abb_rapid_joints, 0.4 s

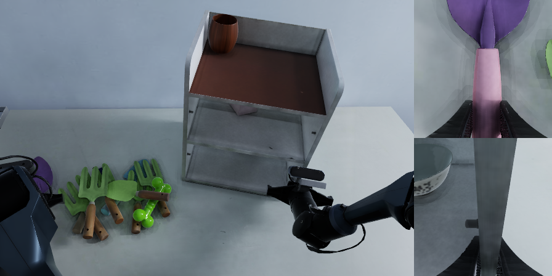R joints 48 114 -39 73 -56 -22, 364 -161 68, 87 -24 -43, -26 -97 1, 11. L joints 38 108 -58 -19 31 41, 316 511 34, 32 6 -95, 22 -97 2, 24. Camera -111 182 728, 70 -12 -71, -9 -99 8
T_ROB_R: MoveAbsJ [47.5,114.2,-38.9,73.2,-55.9,-21.8], vmax, fine, tool0;
T_ROB_R: g_MoveTo 10.9;
T_ROB_L: MoveAbsJ [37.9,108.3,-57.8,-18.7,31.0,41.1], vmax, fine, tool0;
T_ROB_L: g_MoveTo 23.9;

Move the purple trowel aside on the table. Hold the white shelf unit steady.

T_ROB_R: g_MoveTo 0.0;
T_ROB_L: MoveAbsJ [38.0,110.1,-56.6,-20.5,28.0,42.8], vmax, fine, tool0;
T_ROB_L: g_MoveTo 38.6;
